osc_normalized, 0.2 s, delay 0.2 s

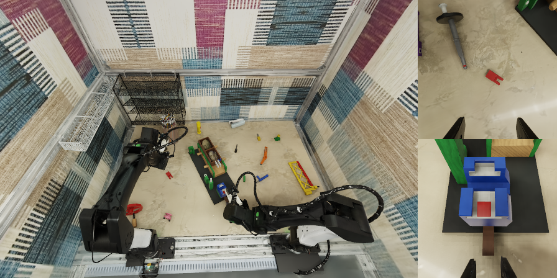R 167 -44 50, 64 28 -72, 41 -91 1, 25. L 323 273 187, 39 -4 -92, -31 -95 -9, 50. Camera -111 61 889, 62 -2 -78, -3 -100 0

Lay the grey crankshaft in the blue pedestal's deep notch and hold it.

[0.049, -0.086, 0.038, -0.015, 0.063, -0.081, 0.44, 0.119, 0.026, -0.043, -0.042, -0.118, 0.030, 0.36]
